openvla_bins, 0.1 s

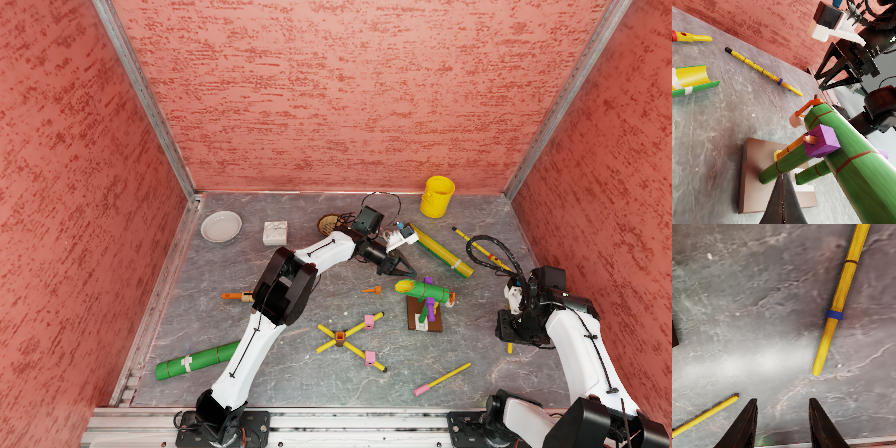R 415 267 808, 1 48 88, 99 12 -7, 34. L 204 133 899, 87 50 -1, -18 29 -94, 0. Camera 883, 1 -63 -77

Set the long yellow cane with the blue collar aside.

130 129 128 128 130 130 92 128 128 128 128 128 128 0
